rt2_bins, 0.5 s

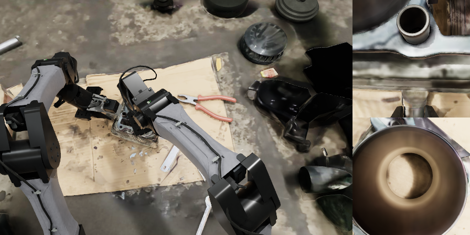R 367 95 93, 31 17 -93, 48 -88 0, 34. L 401 232 35, 0 -53 -85, -97 21 -12, 23. Camera 60 -12 821, 40 3 -91, 8 -100 0

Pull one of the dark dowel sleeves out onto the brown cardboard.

0 127 128 128 128 128 128 245 128 128 128 128 128 128 255
